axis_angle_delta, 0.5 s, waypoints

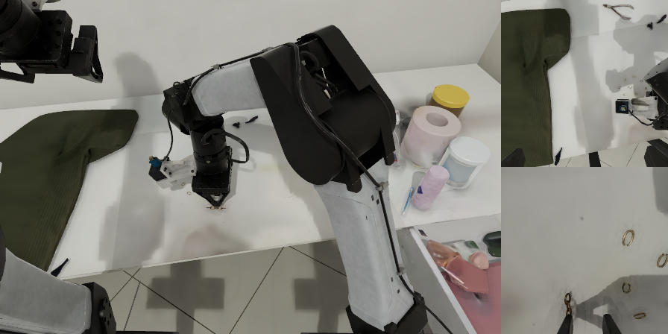R 290 54 20, -1 -1 -100, 100 -3 -1, 24. L 279 243 305, 48 -1 -88, -1 -100 0, 94. Camera -130 -22 560, 68 1 -73, 1 -100 -1

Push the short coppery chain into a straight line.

right position: -1.1 -0.1 -0.7; rotation: -0.26 0.92 0.31 0.3
left position: 0.0 0.0 0.0; gripper: 9.5
